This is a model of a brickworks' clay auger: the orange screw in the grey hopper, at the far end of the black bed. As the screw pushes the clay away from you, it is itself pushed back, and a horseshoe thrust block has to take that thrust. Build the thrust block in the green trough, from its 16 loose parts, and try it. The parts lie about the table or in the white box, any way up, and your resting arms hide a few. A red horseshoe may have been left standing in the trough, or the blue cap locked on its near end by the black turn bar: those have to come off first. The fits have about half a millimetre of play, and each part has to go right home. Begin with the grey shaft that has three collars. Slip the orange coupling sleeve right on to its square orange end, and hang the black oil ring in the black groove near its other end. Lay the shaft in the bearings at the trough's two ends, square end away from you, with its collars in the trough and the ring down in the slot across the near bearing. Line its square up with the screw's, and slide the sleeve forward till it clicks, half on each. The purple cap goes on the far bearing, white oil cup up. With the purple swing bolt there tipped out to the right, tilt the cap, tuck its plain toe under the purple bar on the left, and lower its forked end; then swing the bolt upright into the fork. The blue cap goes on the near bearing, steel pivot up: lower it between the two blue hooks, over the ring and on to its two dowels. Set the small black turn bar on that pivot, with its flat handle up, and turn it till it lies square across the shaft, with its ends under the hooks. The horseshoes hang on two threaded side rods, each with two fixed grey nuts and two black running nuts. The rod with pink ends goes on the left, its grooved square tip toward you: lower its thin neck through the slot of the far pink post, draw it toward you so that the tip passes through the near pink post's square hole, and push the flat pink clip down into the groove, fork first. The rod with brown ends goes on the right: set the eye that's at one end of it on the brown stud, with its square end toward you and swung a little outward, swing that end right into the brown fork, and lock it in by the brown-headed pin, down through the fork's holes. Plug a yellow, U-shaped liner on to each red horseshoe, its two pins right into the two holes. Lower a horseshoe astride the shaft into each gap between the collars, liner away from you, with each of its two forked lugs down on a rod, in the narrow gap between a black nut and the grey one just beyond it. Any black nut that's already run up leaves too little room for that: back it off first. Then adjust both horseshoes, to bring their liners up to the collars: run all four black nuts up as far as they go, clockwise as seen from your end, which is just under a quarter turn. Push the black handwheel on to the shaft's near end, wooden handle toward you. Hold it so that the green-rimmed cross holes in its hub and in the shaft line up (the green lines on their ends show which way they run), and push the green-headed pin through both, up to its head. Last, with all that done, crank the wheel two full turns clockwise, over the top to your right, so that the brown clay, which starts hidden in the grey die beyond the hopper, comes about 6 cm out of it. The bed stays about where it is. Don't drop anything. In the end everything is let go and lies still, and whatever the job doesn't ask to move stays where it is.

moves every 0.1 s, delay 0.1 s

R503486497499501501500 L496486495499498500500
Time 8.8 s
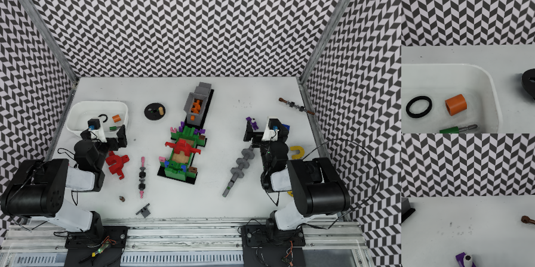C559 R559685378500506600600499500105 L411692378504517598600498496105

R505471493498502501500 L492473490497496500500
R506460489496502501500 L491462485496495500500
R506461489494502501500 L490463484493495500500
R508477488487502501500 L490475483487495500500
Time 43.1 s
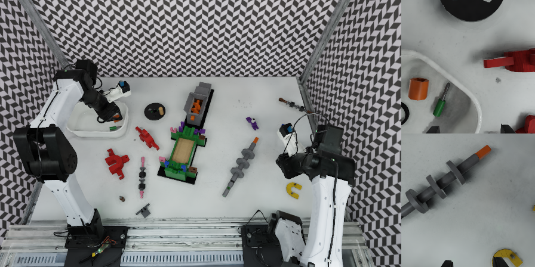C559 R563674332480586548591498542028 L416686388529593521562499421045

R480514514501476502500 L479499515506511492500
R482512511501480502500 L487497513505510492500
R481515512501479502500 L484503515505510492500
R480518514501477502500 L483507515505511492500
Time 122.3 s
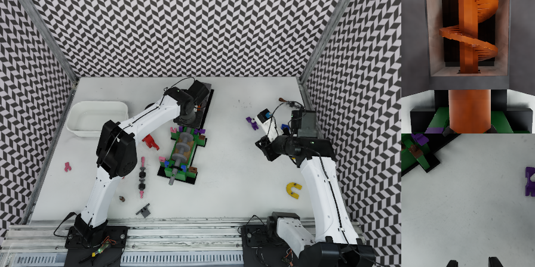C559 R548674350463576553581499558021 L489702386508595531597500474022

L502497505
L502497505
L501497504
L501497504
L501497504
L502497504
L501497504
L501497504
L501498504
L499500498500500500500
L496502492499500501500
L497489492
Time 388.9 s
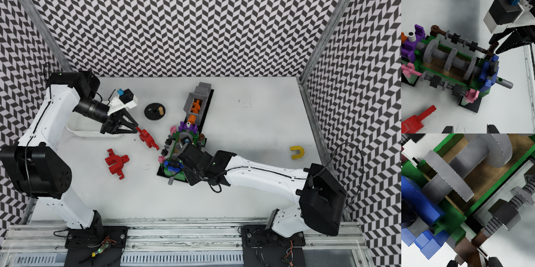C559 R492697334474587542585500552021 L447662354578562491509475404024

L499498484492499500500
L499498484492499500500
L499497485493499500500
L499495487494499500500
L499495488495500500500
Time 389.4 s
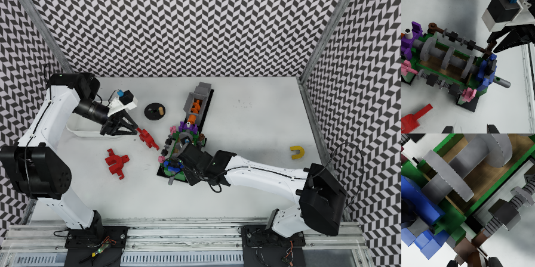C559 R492697334474587542585500552021 L447662353578562491510474404024

L500497489494500500500
L500499490494500500500
L500500490493500500500
L500499490494500500500
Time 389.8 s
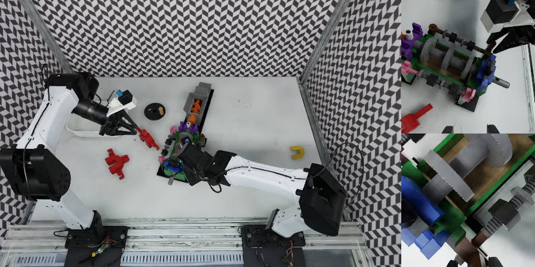C559 R492697334474587542585500552021 L446661352578562491510474404024

L500499491494500500500
L500499491494500500500
L500498491494500500500
L500499491494500500500
L500498491494500500500
L500498491494500500500
L500499491494500500500
L500498491494500500500
L500498491494501500500
L500498491494500500500
L500498491494501500500
L500498491494500500500
L500499491494500500500
R502484497501500501508 L500499491494500500500
R504467494501500502508 L500499491494501500500
R513458493499500505505 L500498491494500500500
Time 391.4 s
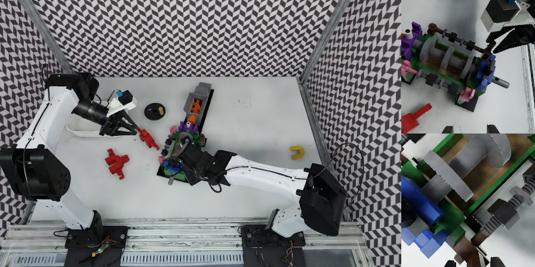C559 R492694334474587543585500552028 L446661352578562491510474404024

R521458491497500507500 L500498491494500500500
R534473490492501509500 L500498491494500500500
R541486491488501511500 L500499491494500500500
R534497491488500509500 L500498491494500500500
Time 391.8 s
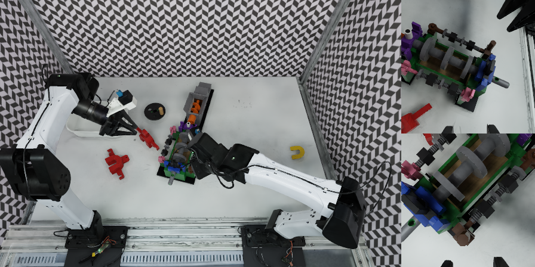C559 R500679335465582545587511548029 L446661352578562491510474404024

R530502488487498512500 L500498491494500500500
R526503488485496516500 L500498491494500500500
R524501491485496521500 L500499491494501500500
R520498493487496524500 L500499491494500500500
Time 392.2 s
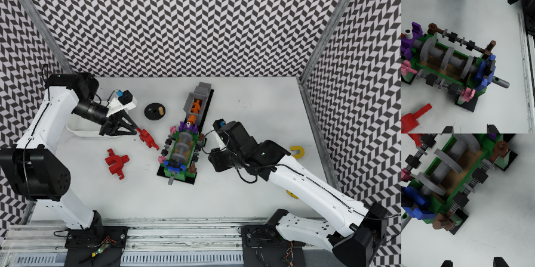C559 R515675338455579540587531538029 L446661353578562491510474404024

R509500492488494526500 L500499490494500500500
R504503492488493527500 L500499490494500500500
R498508495487494528500 L500499490494500500500
R495511497486494529500 L500499490494500500500
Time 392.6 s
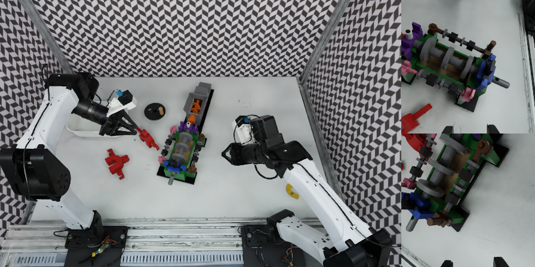C559 R522677339439572533579554528029 L446661353578562491510474404024

R490512498487495530500 L500499490494500500500
R488512499488496530500 L500499490494500500500
R484511499490497531500 L500499490494500500500
R483510501490499532500 L500499491494500500500
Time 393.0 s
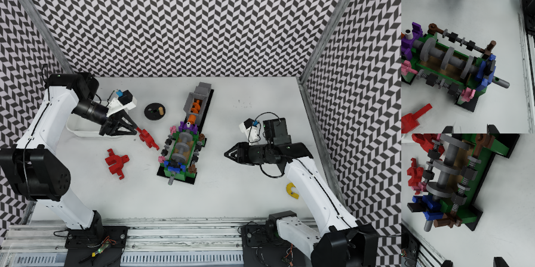C559 R522683340426562527567572519029 L446661353578562491510474404024

R478511501491499531500 L500499490494500500500
R475511502491499530500 L500499490494500500500
R474509503494498528500 L500499490494500500500
R475506504495499525500 L500499491494500500500
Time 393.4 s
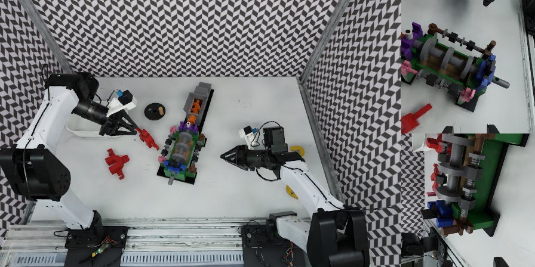C559 R517692341414544524546589504029 L446661353578562491510474404024

R475504503498498522500 L500499491494501500500
R476501503499498520500 L500499491494501500500
R478502504500500518500 L499499491494500500500
R479503505500501516500 L499499491494500500500
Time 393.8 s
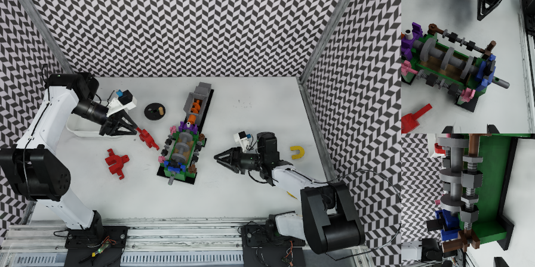C559 R511696343409534524534594497029 L447661353578562491510474404024

R479502503501500514500 L500499491494500500500
R481500503503500512500 L500499490494500500500
R485498502504501511500 L500499490494500500500
R487497501504500509500 L499499490494500500500
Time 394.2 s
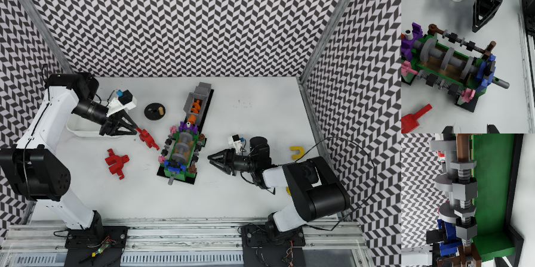C559 R505701345406525525523597493029 L447661353578561491510474404024

R489496499504500507500 L499499490494500501500
R489495498504499505500 L500499490494500501500
R490497496503499504500 L500499490494500501500
R491501496502499503500 L499499491494500500500
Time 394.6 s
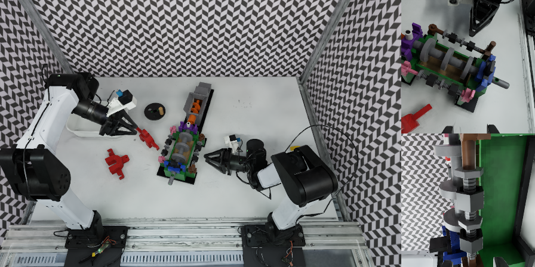C559 R502700346406520526520598494029 L447661353578561491510474404024

R491503496501499503500 L499499491494500501500
R493502496501499503500 L499499490494500501500
R496500496502499502500 L499499490494500500500
R498498496503498502500 L499499491494501500500
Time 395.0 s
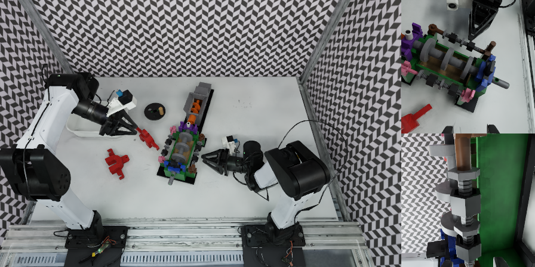C559 R500701346406519527518598493029 L447661353578561491510474404024

R498498495503498502500 L500499490494501501500
R498499494502498501500 L500499490494500500500
R498500494 L499499491494500500500
R499500493 L499499491494500500500
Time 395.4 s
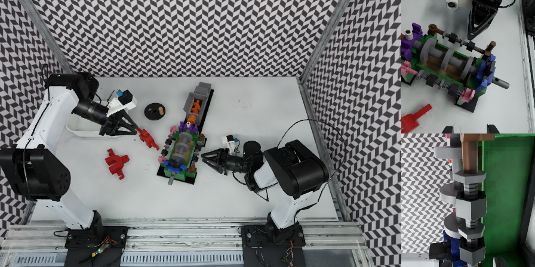C559 R500701346405518527517598495029 L447661353578561491510474404024

R500501494 L500499490494501500500
R500502495 L500499490494500500500
R500502496 L499499490494500500500
R500502497 L499499490494500500500
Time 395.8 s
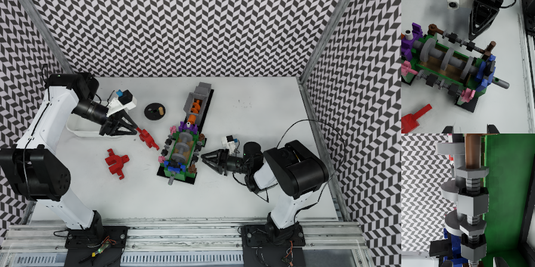C559 R500701346405518527517598496029 L447661352578561491510474404024

R500501497 L500499491494500500500
R500501498 L500499491494501500500
L500499491494500500500
L500499491494500500500
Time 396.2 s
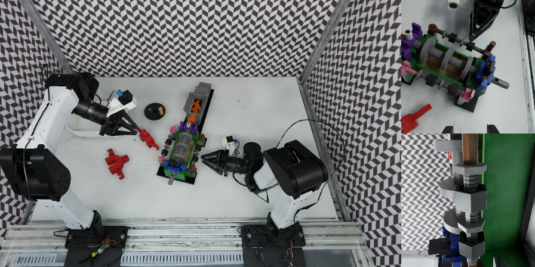C559 R500701345405518526517598495029 L447661352578561491510474404024

L500499491494500500500
L500499491494500501500
L500499491494500501500
L499499491494500500500
L499499491494500500500
L500499491494500500500
L500499490494500501500
L500499491494500501500
L500499491494500500500
L499499491494500500500
L499499491494500500500
R492500502500499501500 L500499491494500500500
R487500504 L500499491494500500500
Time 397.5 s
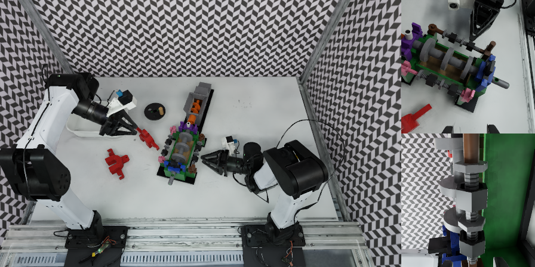C559 R499702344405518525518598495029 L447661352578561491510474404024

R482498506502499501500 L500499491494500500500
R485492510503501502500 L500499491494500500500
R487492511504502502500 L500499491494500500500
R490494511503503502500 L500499491494500500500
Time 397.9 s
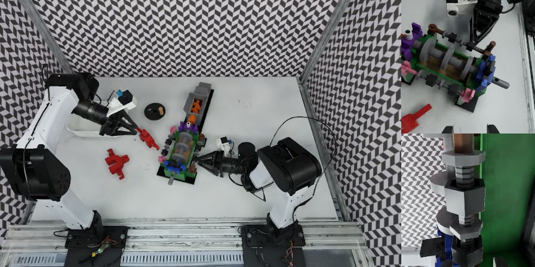C559 R495702344404518522517598496029 L447661352578561491510474404024

R489495510502503501500 L500499491494500500500
R492495509501503501500 L500498490494500500500
R493496508501503501500 L500498490495500500500
R493499507500503501500 L499498490495500500500
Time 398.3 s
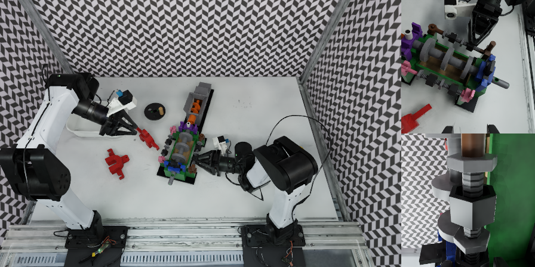C559 R493703345404518522517598497029 L447661352578561491510473404024

R493500506499503501500 L499498490495500500500
R494498507 L500498491495500500500
R497497507500503501500 L500498491495500500500
R498497507 L500498491495500500500
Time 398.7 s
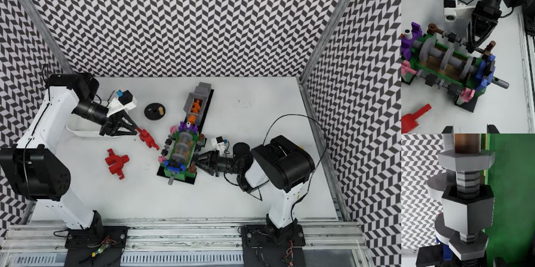C559 R491703344404517521517598496029 L447662352578561491510473404024

R498497507 L500498491495500500500
R498497507 L499498491495500501500
R498497506 L500498491495500500500
R499497504 L500498491495500500500
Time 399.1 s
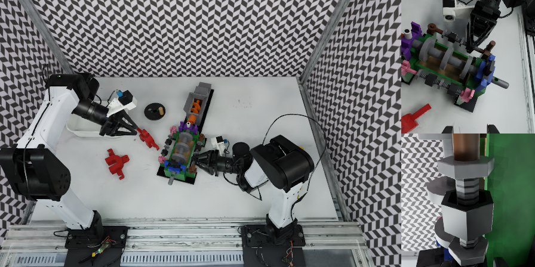C559 R491703346404517523517598495029 L447662352578561491510473404024

R499497502 L500498491495500500500
R500498501 L499497491495500500500
L500497491495500500500
L500498491495500500500
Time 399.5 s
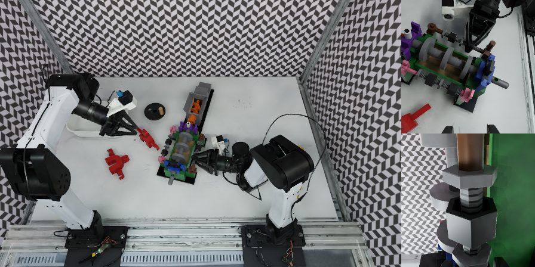C559 R491702346404517524516599496029 L447662352578561491510473404024

L500498491495500501500
L500498491495500500500
L499497491495501500500
L499498491495501500500
L500498491495501500500
L500498491495500500500
L500498491495500500500
L500498491495500500500
L499498491495500501500
L500498491495500500500
L500498491495500500500
L500498491495500500500
L499498491495500500500
L500498491495500500500
R500500500500500499471 L500498491495500500500
R500500500500500499471 L500498491495500500500
R500500500500500499479 L499498492495500500500
R500500500500500500479 L500499492494500501500
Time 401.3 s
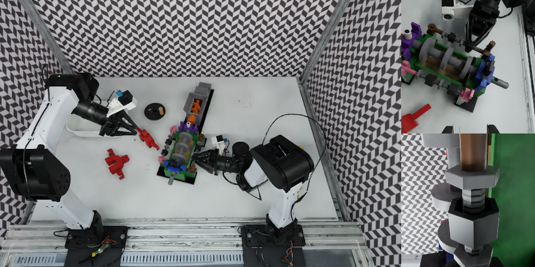C559 R491702346404517524516599496022 L447661352579561492510474404024

R500500499500500500479 L500499492494500500500
L500499492494501500500
L499499492494500500500
L500499492494500500500
L500499492494501500500
L500499492494500500500
L500499492494500500500
L500499492494500501500
L500499492494500500500
L499499492494500500500
L499499492494500501500
L500499491494500501500
L500500491494500500500
L499501490493500500500
L499501491493500501500
L500501490493500500500
L500501490493500500500
L500501490493500500500
L499501490494500501500
L500501490494500500500
L500500490494500500500
L500500490494500500500
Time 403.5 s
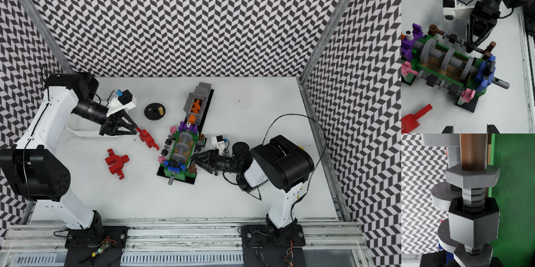C559 R491702346404517524516599496022 L447661352578561491510474404024

L500499491494500500500
L500499491494500500500
L499499491494500500500
L500499491494500500500
R500498500500500494490 L500499491494500500500
R501496501499500489490 L500499491494500500500
R501497501498500484490 L499499491495500500500
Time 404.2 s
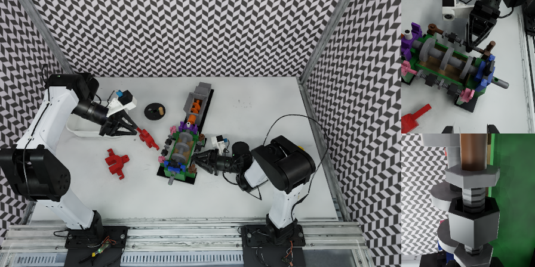C559 R491702346406522525521598495022 L447661352578561491510473404024

R502498501497500483490 L500499491495500500500
R501498502496499481490 L500498492495500500500
R501498501496499480490 L500498492495500500500
R502498501495499478490 L500497492495500500500
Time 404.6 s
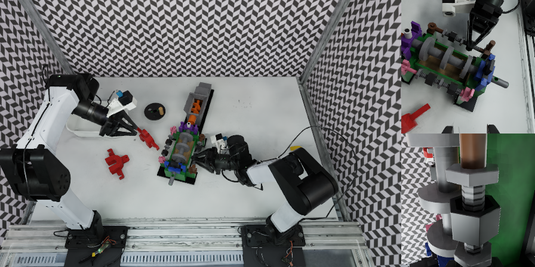C559 R492703346412541524540591491022 L447662352578561491510473404024

R502499501494500477490 L500497492495500500500
R502500500493500476490 L500497492495500500500
R503502499492500476490 L499497492495500500500
R503505499492499475490 L499497492495500500500
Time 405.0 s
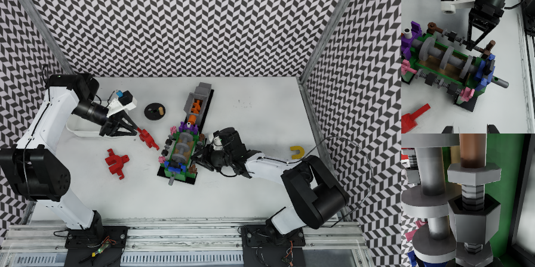C559 R492703346424562521560579485022 L447662352578561491510473404024

R504507498491499474490 L500497492495500500500
R504507498491499474490 L500497492495501500500
R505507498491499474490 L500497492495501500500
R505506498491500474490 L500498492495500500500
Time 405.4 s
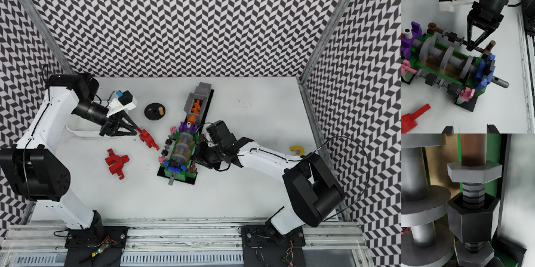C559 R492704345445582515580557480022 L447661352578561491510473404024

R505505497491500474490 L500498491495500500500
R506505497491500474490 L499499491495500501500
R506504497491500474490 L500499491495500501500
R506504497491500474490 L499499491495500500500
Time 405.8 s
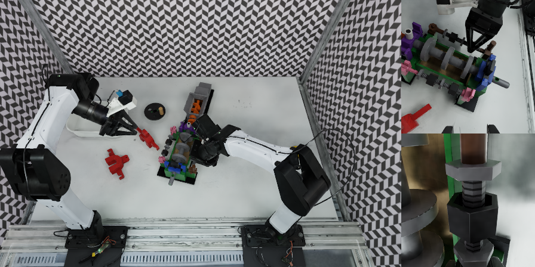C559 R493704345465593510590537477022 L447661352578561491510473404024

R506504497491500474490 L499499491495500500500
R506503497491500474490 L500499491495500501500
R507503497491500474490 L500499491495500500500
R507502497492500477490 L499499491494500500500
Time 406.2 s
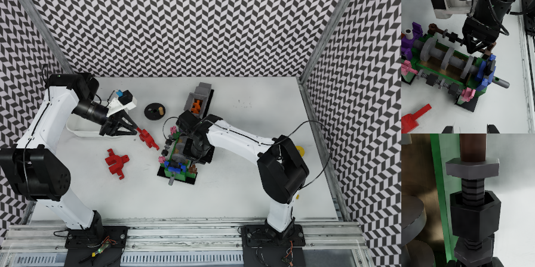C559 R493704345490599503596510475022 L447661352578561491510473404024

R507502498493500479490 L499498491495500500500
R504502500495500483490 L500499491494500500500
R502502501495500485490 L500499491494500500500
R501502501496500490490 L500499491495500500500
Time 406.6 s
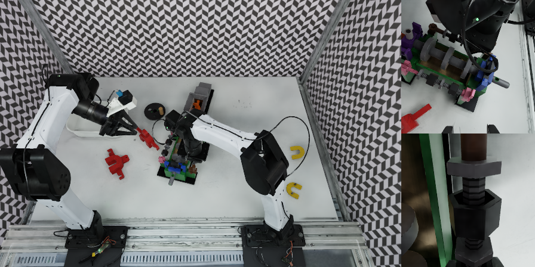C559 R494704344508600498597492475022 L447661352578561491510473404024

R501502501497500494490 L500499491495501500500
R500500500500500500490 L500499491494501500500
R500500500 L500499491494500500500
L500498491494500501500
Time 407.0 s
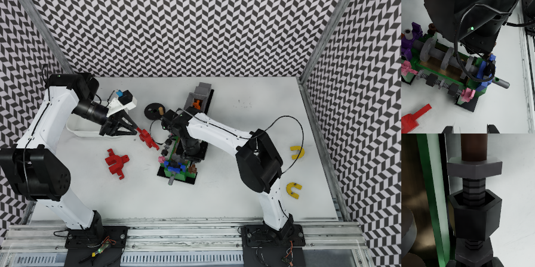C559 R494704344509600497596490475022 L447661352578561491510473404024

L500499491494500500500
L499498491494500500500
L500498491494500500500
R500499500499500499515 L500499491494500501500
R500499500499500499515 L499499491494500501500
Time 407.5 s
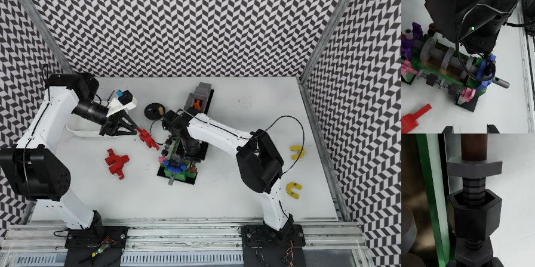C559 R494704344509600497596491475023 L447661352578561491510473404024

R500499500499500499513 L499498491495500500500
R501499499 L499498491494500500500
R500499499499500498500 L500498491494500500500
R500499499 L500499491494500500500
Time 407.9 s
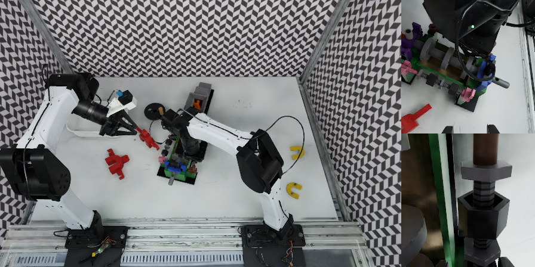C559 R492703345507600499597493475036 L447661352578561491510473404024

R501496497498500497500 L500498491494500500500
R502492497498500497500 L500498491494500500500
R502491497498500497500 L500498491494500500500
R501490498498501498500 L500499490494500500500
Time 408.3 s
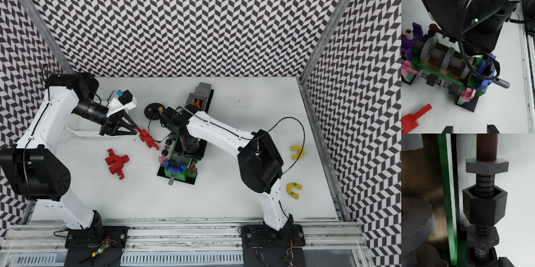C559 R491699346506600500597494476036 L447661353579561491510474404024

R503495497498501497500 L500499490494500500500
R506500495497501496500 L500499490494500500500
R507504494496501495500 L500499490494500501500
R507505494496501496500 L500499490494500501500
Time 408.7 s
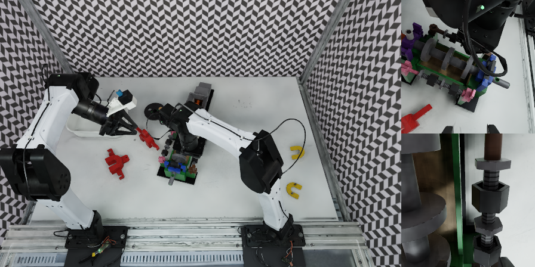C559 R491697346506600500597494476036 L447661353579561491510474404024

R506505495497501496500 L500499490494500500500
R505505496497501496500 L499499490494500500500
R505505496497501496500 L499499490494500500500
R503504497498501497500 L500499490494501500500
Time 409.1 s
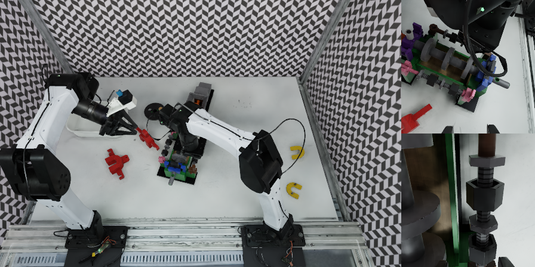C559 R492698345508600498597492476036 L447661353579561491510474404024

R502502499 L500499490494501500500
L499499490494500500500
L499499490494500500500
L500499490494500500500
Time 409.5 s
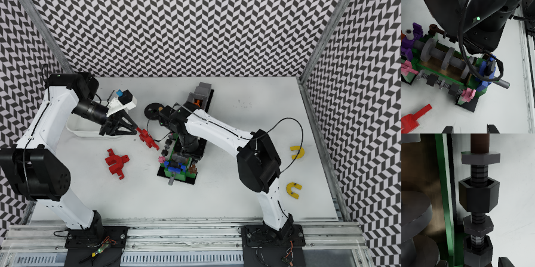C559 R493699345510599497596490475036 L447661353579561491510474404024

L500499490494500501500
L500499490494500501500
L499499490494500500500
L499499491494500500500
L500499490494500500500
L500499490494500500500
L500499490494500500500
L499499490494500500500
L500499490494500500500
L500499491494500500500
L500499491494500500500
L499498491495500500500
L500498491495500500500
R504485501501500504500 L500498491495500500500
R509470501501500507500 L500498491495500500500
R521464503503499513500 L500498491495501500500
R531460503505499519500 L499498491495500500500
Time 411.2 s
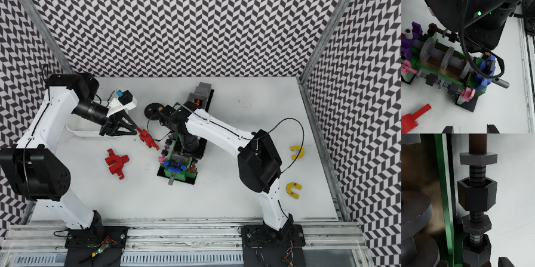C559 R494695345507600498597493475036 L447662352578561491510473404024

R530468502504499518500 L500498491495500500500
R526475503505498521500 L500498491495501500500
R520482505506496524500 L500498491495500500500
R521486503507495526500 L500498491495500500500
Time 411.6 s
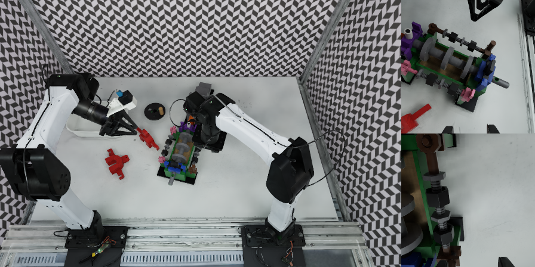C559 R508686346488599503595512472036 L447662352578561491510473404024

R520482507509495529500 L500498491495500500500
R514482509511494530500 L500498491495500501500
R509485508511493531500 L500498491495500501500
R504489508511492531500 L499498491495500500500
